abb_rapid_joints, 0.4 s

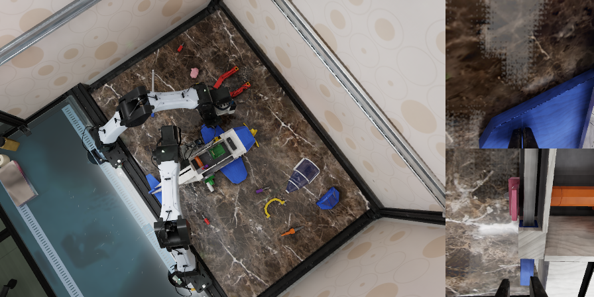R joints 61 122 108 -73 1 64, 209 62 114, 2 3 -100, -8 -100 -3, 17. L joints -18 131 99 -55 21 -9, 407 110 25, -8 -35 -93, -16 -92 36, 2. Camera 262 -157 1346, 9 12 -99, 81 -59 0
T_ROB_R: MoveAbsJ [61.5,122.2,107.9,-72.7,0.9,64.3], vmax, fine, tool0;
T_ROB_R: g_MoveTo 17.3;
T_ROB_L: MoveAbsJ [-18.2,131.3,99.4,-55.5,21.0,-9.0], vmax, fine, tool0;
T_ROB_L: g_MoveTo 2.3;

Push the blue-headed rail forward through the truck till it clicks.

T_ROB_R: MoveAbsJ [61.7,122.4,114.0,-80.0,1.1,64.5], vmax, fine, tool0;
T_ROB_R: g_MoveTo 16.3;
T_ROB_L: MoveAbsJ [-19.4,134.6,98.7,-52.8,20.5,-9.5], vmax, fine, tool0;
T_ROB_L: g_MoveTo 1.1;
